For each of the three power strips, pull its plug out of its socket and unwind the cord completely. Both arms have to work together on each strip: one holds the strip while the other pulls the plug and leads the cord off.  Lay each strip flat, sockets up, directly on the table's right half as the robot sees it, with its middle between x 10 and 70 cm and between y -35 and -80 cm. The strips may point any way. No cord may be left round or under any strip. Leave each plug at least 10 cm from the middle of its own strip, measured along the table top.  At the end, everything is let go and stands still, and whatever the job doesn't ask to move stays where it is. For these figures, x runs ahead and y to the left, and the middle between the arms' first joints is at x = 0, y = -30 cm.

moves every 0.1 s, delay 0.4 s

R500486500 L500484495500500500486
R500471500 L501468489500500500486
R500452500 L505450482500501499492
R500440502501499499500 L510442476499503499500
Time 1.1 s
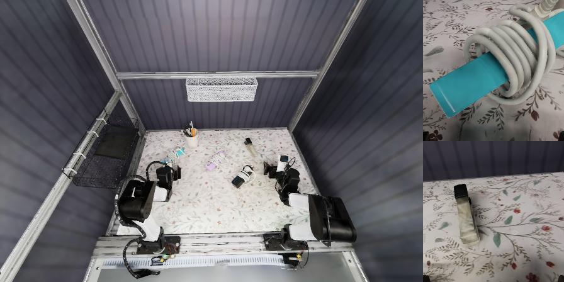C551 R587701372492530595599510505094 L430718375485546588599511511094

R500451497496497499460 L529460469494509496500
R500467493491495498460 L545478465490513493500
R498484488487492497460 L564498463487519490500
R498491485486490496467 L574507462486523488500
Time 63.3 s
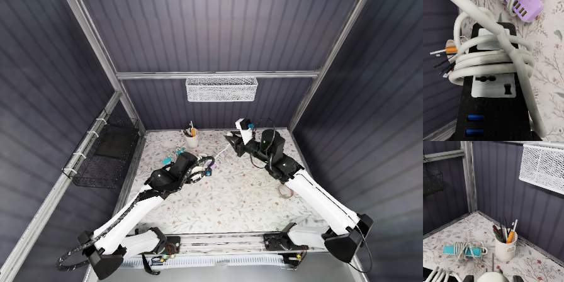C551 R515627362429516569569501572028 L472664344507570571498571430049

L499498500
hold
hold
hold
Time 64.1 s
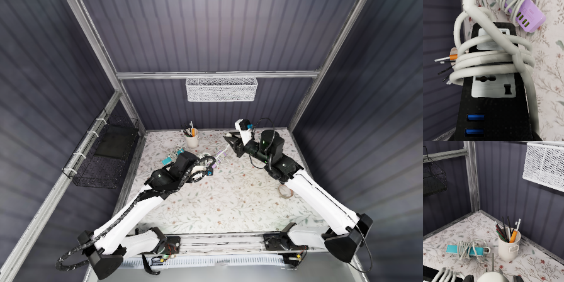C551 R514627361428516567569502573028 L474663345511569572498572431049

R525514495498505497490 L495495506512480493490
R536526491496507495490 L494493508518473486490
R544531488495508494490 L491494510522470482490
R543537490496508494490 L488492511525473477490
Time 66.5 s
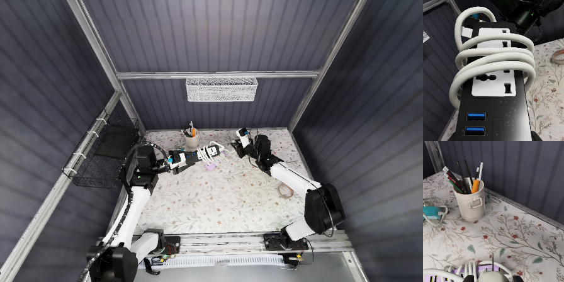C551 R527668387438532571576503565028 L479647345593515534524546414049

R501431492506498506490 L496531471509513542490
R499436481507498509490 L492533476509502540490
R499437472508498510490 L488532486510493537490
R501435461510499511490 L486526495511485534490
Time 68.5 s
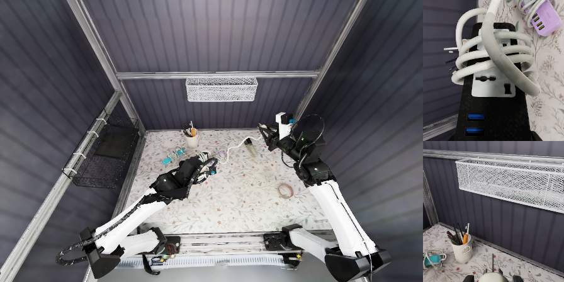C551 R554622365449511585586504551028 L476662345504559581515580442049

R500573518499498494490 L504476506523511460490
R492556530504497495490 L509475503517522459490
R487547538507496496490 L514476499513532459490
R490521529510497497490 L518480497509528470490
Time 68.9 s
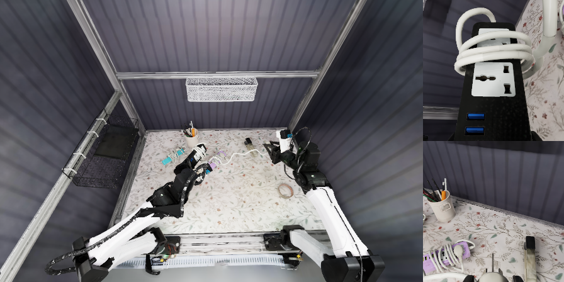C551 R564652365456532584589507544028 L473659346507534594544583467049

R497499518511499498490 L521486496506521481490
R502482509512501498490 L522490495504515490490
R503481505510500498490 L515496497502509494490
R503487503507500498490 L509501499500506496490
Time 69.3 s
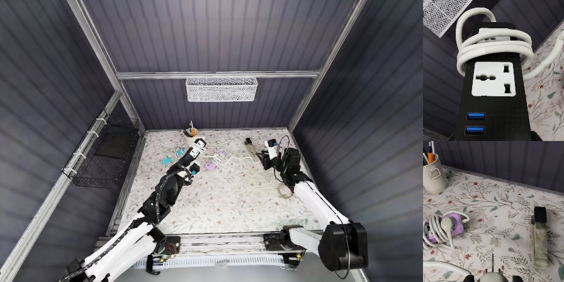C551 R561678373454541579588508547028 L470655347527513595568567471049

R502489502506500498490 L506503500500504497490
R502491501505500499490 L504504501
R502492500504500499490 L502504501
R502495499 L501503502
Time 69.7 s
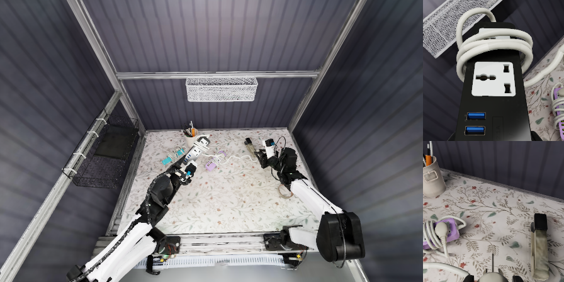C551 R560678375454537581588505547028 L474651346540505592571561465049

R500498499
hold
R500503499
R500504499
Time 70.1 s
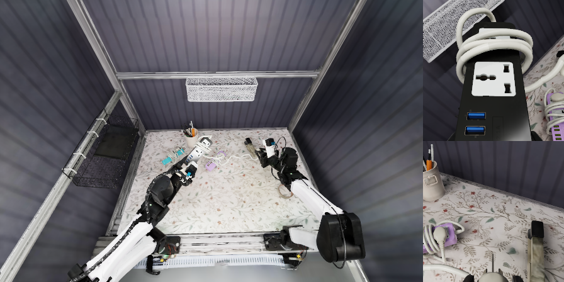C551 R560675376454534582588502548028 L475651346544504590571559462049

R500504499
R500503499
hold
hold
R494511515499499500490 L502499497498514494490
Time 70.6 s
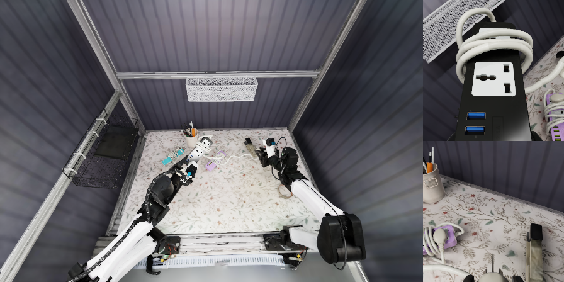C551 R560675376454533583588501548028 L476651346544504590571559462049

R487522529498498500490 L505498493496529487490
R485520543 L509497488492542485490
R485509549500498500490 L520494479490553485490
R495479546505500501490 L529493472489559491490
R502462542507501501490 L530489466490561497490
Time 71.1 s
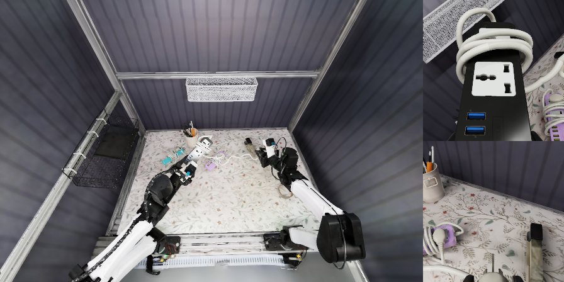C551 R560676377454534582588501548028 L474652347547505588571557459049

R513447530506502501490 L526484463493557505490
R521444520503504501490 L520489462495553512490
R528437510501505502490 L513501464497545520490
R529428503501505503490 L508515464497538525490
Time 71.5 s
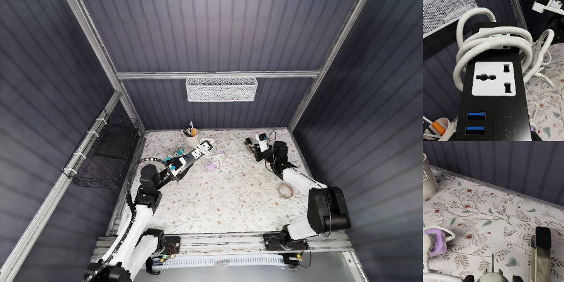C551 R556681390453537580587503550028 L473656348576507564557540428049

R521412498504503505490 L504523465499532532490
R514401495508502507490 L502524465503528539490
R498406494510499509490 L500526465509523548490
R486415494511497510490 L497531465513518554490
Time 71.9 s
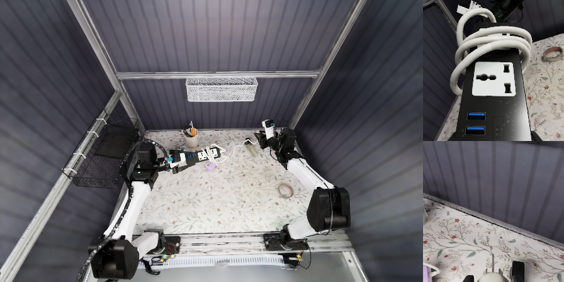C551 R563661398456529585589500546028 L479650345594518529519545413049

R472427495510494511490 L491536467513509556490
R462434497510492511490 L483541475510498553490
R459444497509491510490 L478536484510489549490
R462455499507492509490 L476528491510483546490
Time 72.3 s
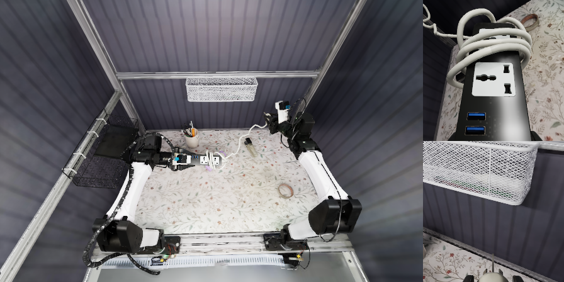C551 R567629398457514589590498543028 L480654345588545519489556418049

R479466491506496508490 L473526496507476540490
R491469482506499507490 L472522501506471534490
R510477474504503506490 L472516503505466525490
R523478464504505505490 L473510504506463518490
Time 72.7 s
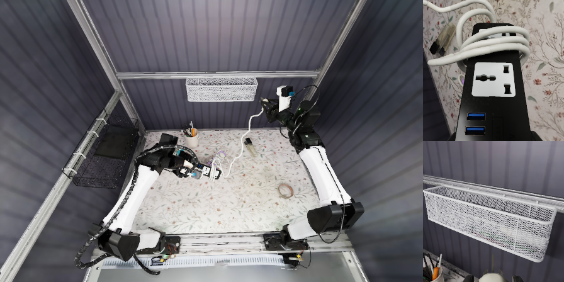C551 R555607395448498585585499552028 L482663340557577529458557430049

R538486462503508503490 L476504505508461509490
R549495467501510501490 L478502505510460503490
R557514477497512499490 L480498506515459495490
R559529485492511498490 L481492506520460490490
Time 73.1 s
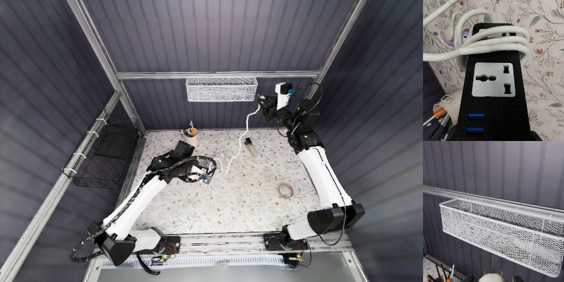C551 R551601390446493584584501554028 L479668341524585546459552425049

R559547492487511497490 L482483506527462483490
R557556495485510496490 L483474508532465477490
R547567497481510495490 L485467509535471473490
R538574499479509494490 L488463510536477471490
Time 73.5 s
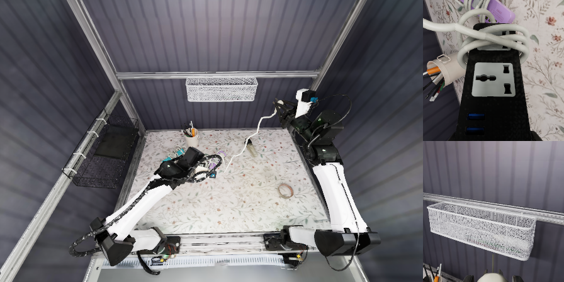C551 R568600379457491590590500543028 L477669345506579561486561422049

R514585499472510494490 L493459509528487474490
R498595498467513494490 L498456508521495477490
R482605496460516494490 L503454506512504481490
R474612493456519494490 L506459503505511484490
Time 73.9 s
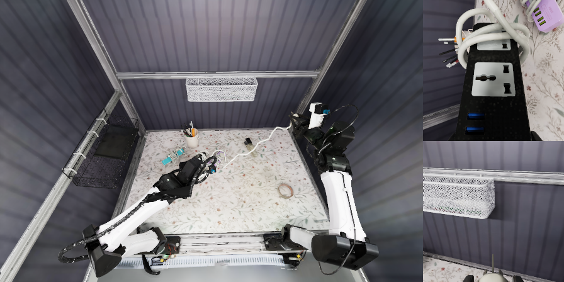C551 R588618378471507596596503529028 L474665346500559581521579443049

R477615493456522493490 L508462501500516488490
R483620494456525493490 L512459498498519489490
R494617493464523494490 L513462495497521491490
R501605492474519495490 L513469493496521493490
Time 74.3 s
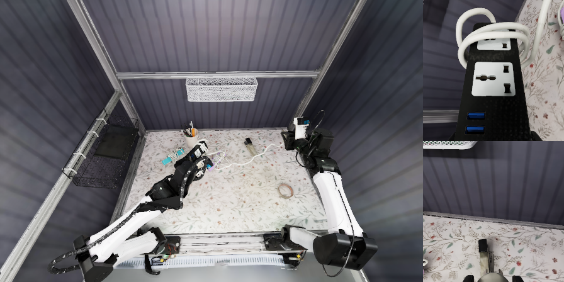C551 R584645377481538590598506519028 L474654349508541591541582459049

R507590493486514496490 L513478493495520495490
R507575501495510498490 L514483493494519496490
R505561507501507499490 L513485493495517497490
R501552510504504500490 L511485492496515497490
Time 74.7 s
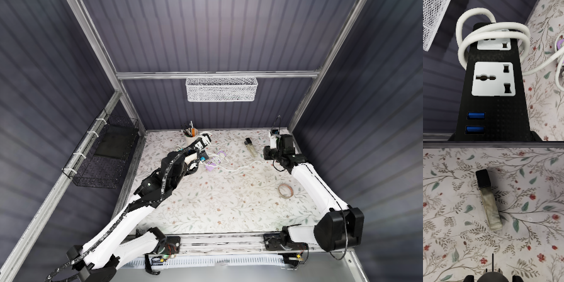C551 R574681376496573569600503503028 L476642350526539588546576453049

R500540512505503500490 L509486492497512497490
R499532512505502500490 L507487493498510498490
R499524511505502500490 L505489494499508499490
R500521508504502500490 L504490494499507499490
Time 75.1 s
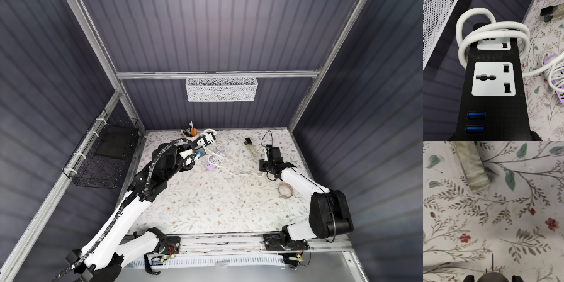C551 R576708372504581559600500494028 L478637351540541582542571444049

R499517504 L503493494499505500490
R499513502 L502494495499504500490
R499509501 L501495496
R499508500 L500494496
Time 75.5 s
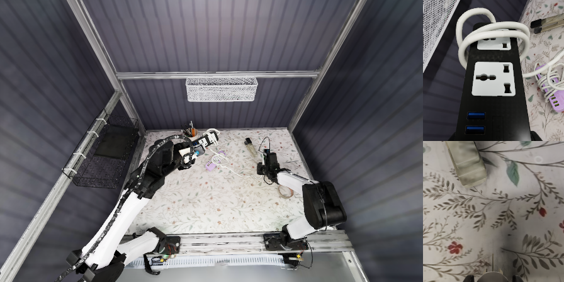C551 R576718374505578562600500493028 L480634350548541578540569440049

R499509499 L501494496
R499509498497501500490 L500495497
R499509498497501500490 L500497498
R499507497
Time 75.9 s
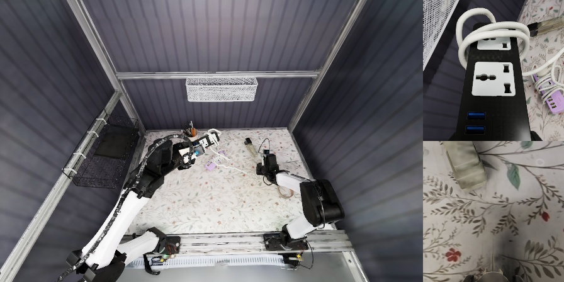C551 R576720375505577564600500492028 L480634349550541576539568438049

R498505497
R498504497
R498504497
R498503497
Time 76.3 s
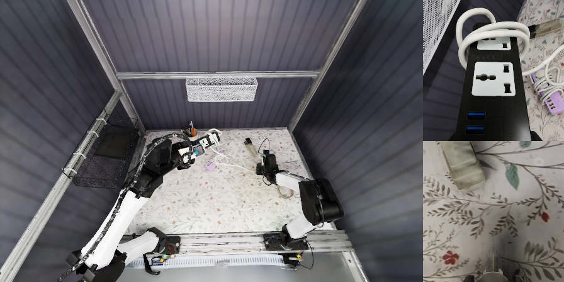C551 R577721375506577564600500491028 L481633349551541575538568437049

R499504497
R499503497
R499503497
R499503497
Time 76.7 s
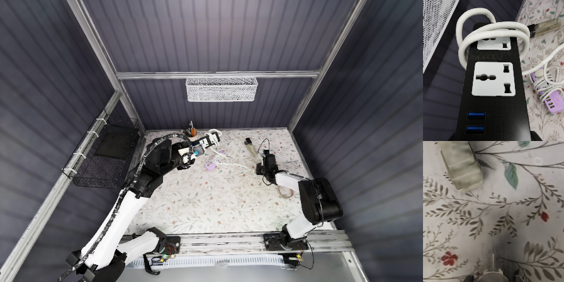C551 R577721375507577564600499491028 L481633348551541575538568437049

R499503497
R499503497
R499503497
R499503497
R499502497
R499502497498499501517
R499502497499499501517
R499502498499499501516
R502494505504501499500
R504489510506502499500
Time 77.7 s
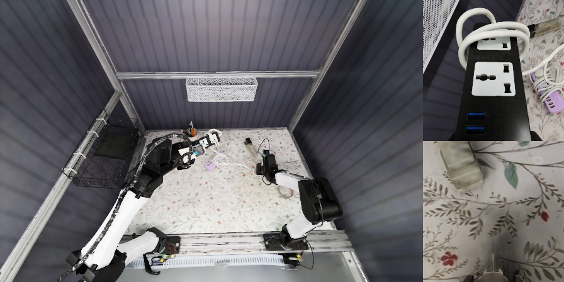C551 R577721375507577563600499491029 L481633348551541575538568437049

R504489511506502499500
R504489510506502498500
R503477498506501499500
R501466486505501499500
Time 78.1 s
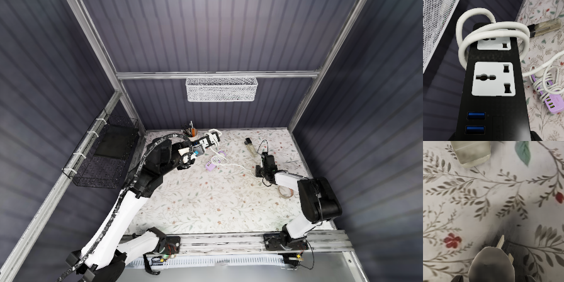C551 R575725372503581558600501493044 L481633348551541575538568437049

R495452470507498500535
R489447459507496501535
R478452449512490502519
R469459446517485504500
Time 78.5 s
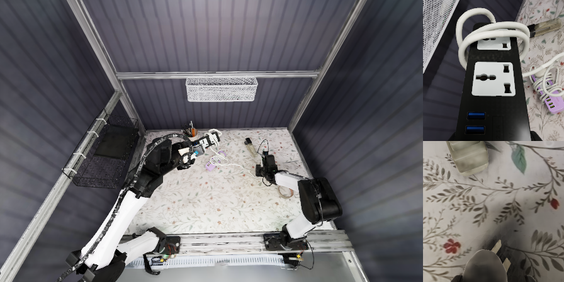C551 R576722372504579561600500492044 L481633348551541575538568437049

R460465445524479505500
R454464450529476506500
R449458457534475507500
R447452461538474508500
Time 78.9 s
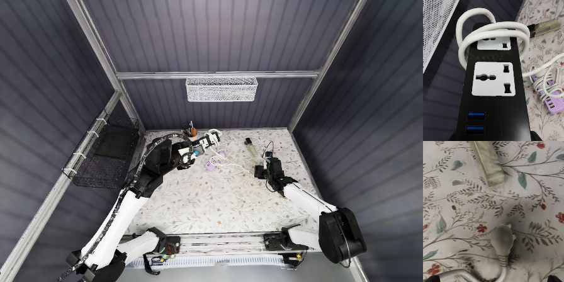C551 R570703361497568573600504500079 L481633348551541575538568437049

R444452469538476510500
R442453476537478512500
R440457489533481513500
R440459498530483515500
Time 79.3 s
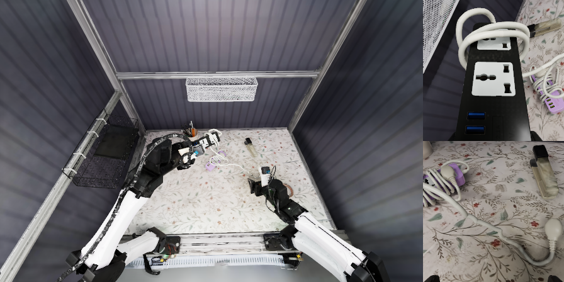C551 R553693343470544584595508530079 L481633348551541575538568437049

R446456504527486518500
R451448503527487522500
R468441499524490522500
R482442499520494519500
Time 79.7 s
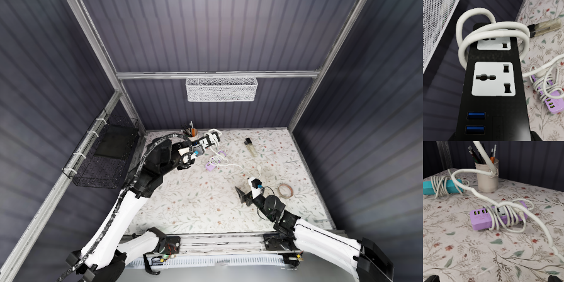C551 R533688334444518581582502557079 L481633348551541575538568437049

R493450497515496515500
R496467497510497509500
R496479498506498505500
R496484498505498503500
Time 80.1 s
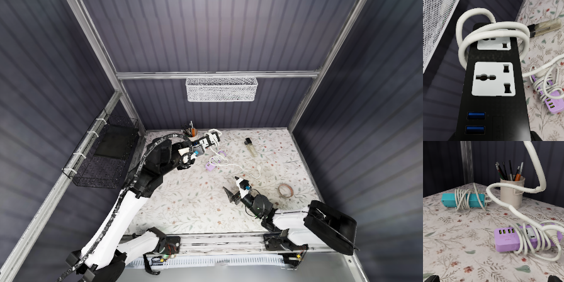C551 R520687336435503576576501565079 L481633348551541575538568437049

R496488499504498502500
R498492498503499501500
R499496499
hold
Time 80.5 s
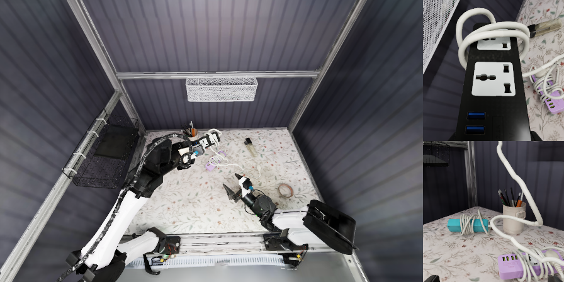C551 R519679336434491575575502566079 L481633349551541575538568437049

hold
hold
hold
R497495510505501493500
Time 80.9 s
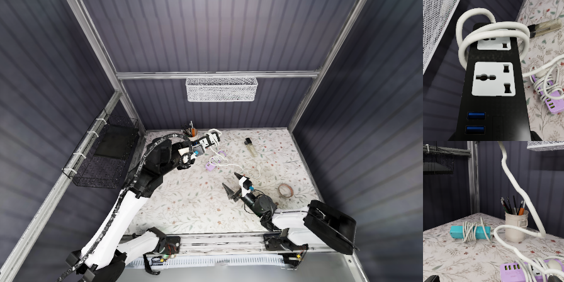C551 R518677335433488573574501567079 L481633349551541575538568437049

R494490520512503486500
R489483533520504477500
R487485541524506469500
R481490546525506464490
R475498548523506462490
R469507547515504469494
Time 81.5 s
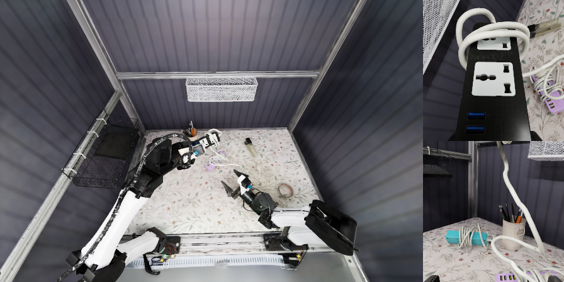C551 R517672338434484573575492566079 L481633349551541575538568437049

R466513544507502477500
R467517538501501485500
R472518534498500490500
R484518523497501493460
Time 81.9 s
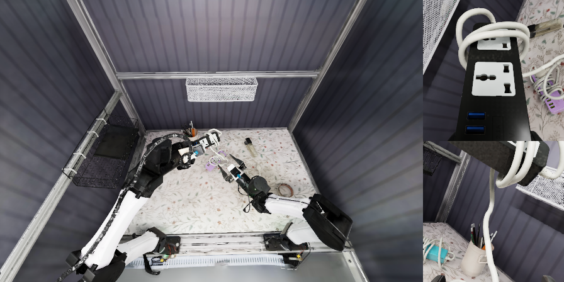C551 R511660353435480573573456552071 L481633349551541575538568437049

R493519513496501494460
R500518507496501495460
R500517506496501496468
R501516506496501497478
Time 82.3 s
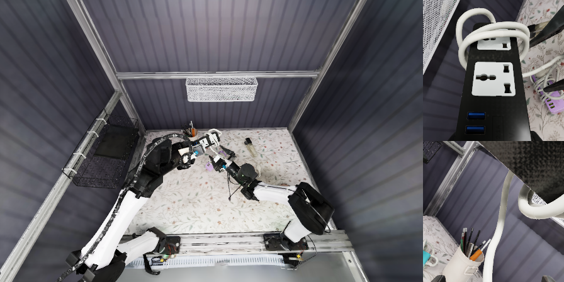C551 R500659364433482572567444548061 L481633349551541575538568437049

R501516506496501497494
R501515506496501497494
R500514505496501497494
R500512504497501498494
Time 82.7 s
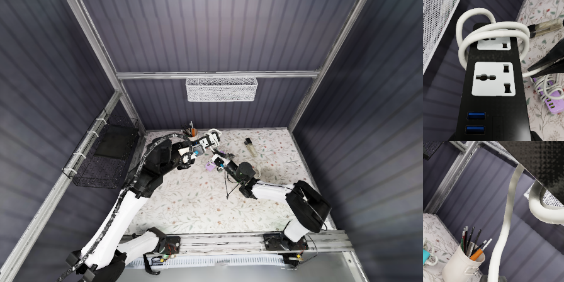C551 R499659365433484572566442548006 L481633349551541575538568437049

R500509502497500498494
R500505501
hold
hold
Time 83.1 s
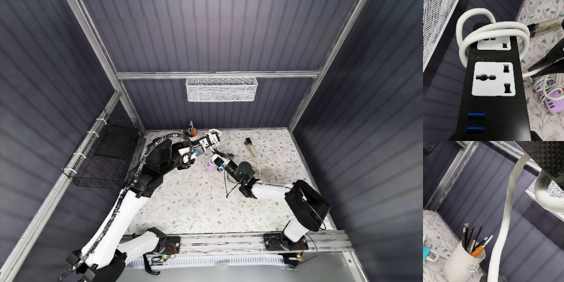C551 R499661366433486573565442549006 L481633349551542575538568437049

R510502503490500502494 L500507497500507493490
R519505506480501504494 L499516494498513485490
R531506509468501507494 L500528489496523476490
R538503510460501510494 L504530483496531469490
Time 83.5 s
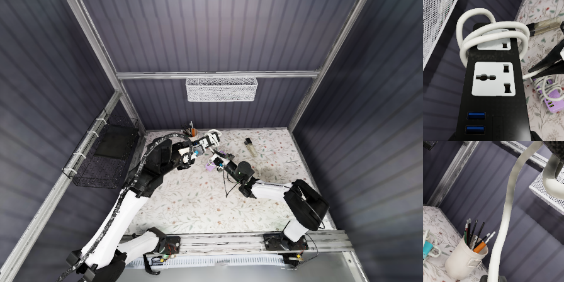C551 R499663366433488573564442550006 L480633349551542575538568437049

R541500511456501513494 L511530478495539466490
R540501512454502513494 L514529474495544465490
R530499512461501511494 L516520472495546476490
R521497512467500508494 L514513473495546488490
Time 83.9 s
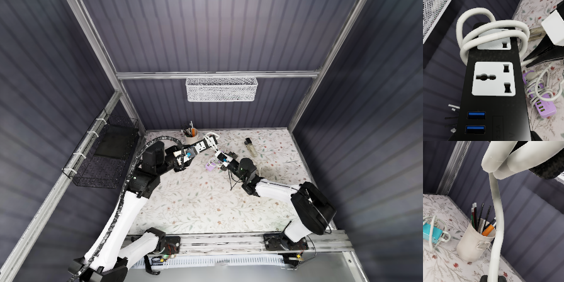C551 R505667369433502575566454560006 L476641349561537570542559431049

R512487513478500505494 L511503474499542503490
R504477515487500504494 L508498473502538513490
R499468513494499503494 L505503468504531521490
R498461511497500502495 L504512463503526527490
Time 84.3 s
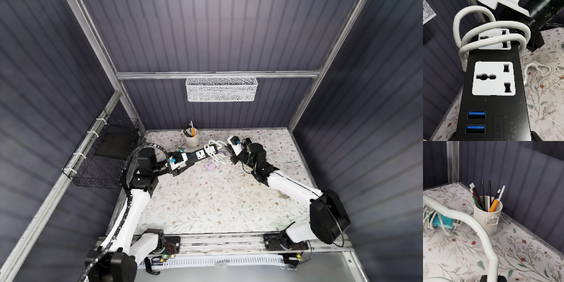C551 R516664376433523571570488570006 L477653347588520543532542415049

R501452506501501503494 L503517465504519533490
R502444501503501505495 L501520466506512537490
R501443492506501507495 L498524467506503537490
R502441486508502508495 L494526472506495535490
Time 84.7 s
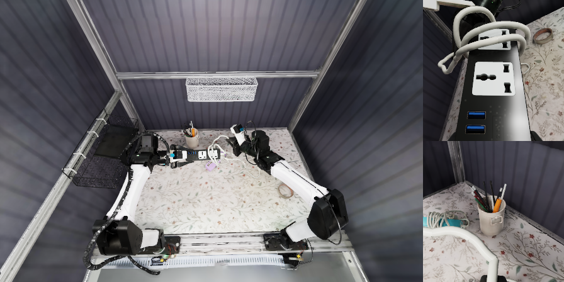C551 R517655380431530566569500572006 L478650349593530522503553415049

R503438480511502510495 L492522476507487533490
R505429476514503511495 L490520480507481530490
R508426475516504512495 L488524486503474527490
R509429476517505512495 L485528493501469524490
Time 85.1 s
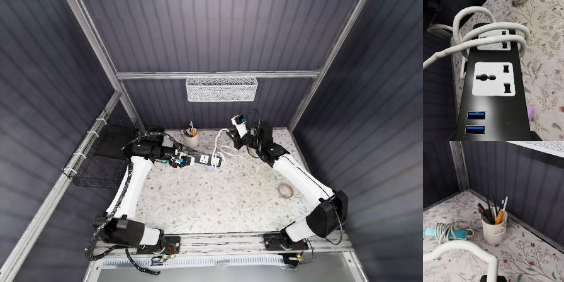C551 R517644380430530565568503573006 L480651347579556524476565428049

R513438479515505511495 L482532498499464520490
R516447481514506510495 L478532499499460517490
R524458484512507508495 L475531499499457512490
R531465486511509506495 L472530498500455508490
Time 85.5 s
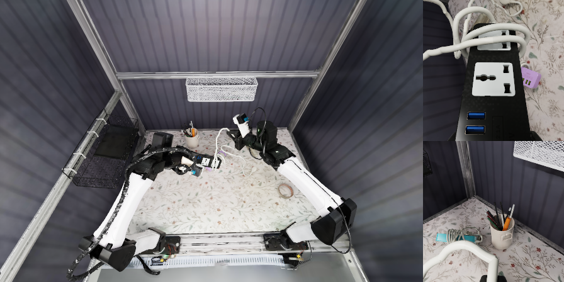C551 R517635374428525565568505573006 L482649343559566547469572438049

R540475486509511504495 L470529499502454503490
R547483487508512503495 L469526500505454500490
R551496486506513501495 L468524500509457495490
R552505486504513499495 L468521500513459492490
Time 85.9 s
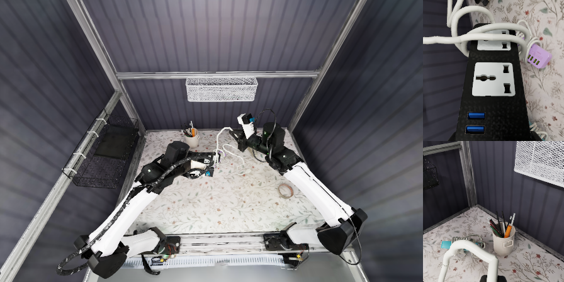C551 R519629368428520567569504573006 L484650344537564568484576437049

R549518489503512497495 L468518499516465488490
R546527492502512496495 L468512501519469485490
R537537499503510496495 L468509501521477482490
R529542505504508496495 L471506502522483479490
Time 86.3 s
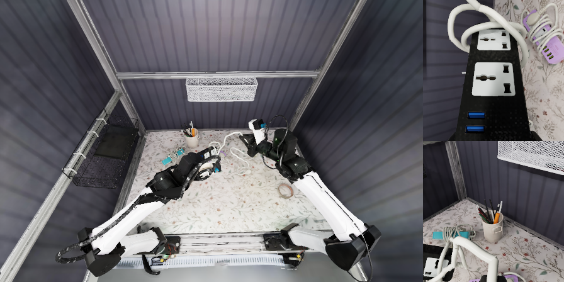C551 R531634363435525572575506566006 L484651345518554582514581444049

R518541514507506497495 L476502501521494476490
R509538522510504499495 L483497502520502472490
R498530529511501499495 L490492503516515469490
R492528535511500499495 L501489501513526467490
